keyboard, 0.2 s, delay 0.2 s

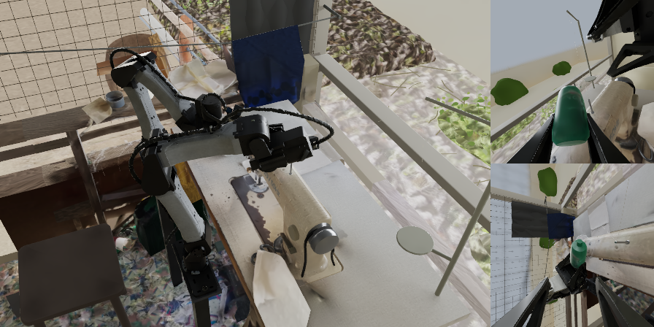R 76 748 936, 15 42 90, 14 89 -44, 65. L 61 806 1021, 92 -7 -38, -34 31 -89, 41. Camera 1100, 0 66 75, 100 0 0

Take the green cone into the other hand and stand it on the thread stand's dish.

L> d1 x5
